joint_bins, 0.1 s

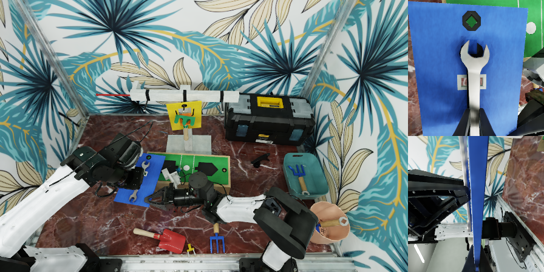R joints 53 93 38 50 -40 84, 172 102 207, -5 100 -7, 4 -6 -100, 4. L joints -36 74 76 -71 -1 -27, 228 142 224, 29 -19 -94, -18 -97 14, 13. Camera -108 -64 896, 62 -2 -78, 0 -100 2

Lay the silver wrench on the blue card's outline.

128 128 128 128 128 128 0 128 128 128 128 128 128 0
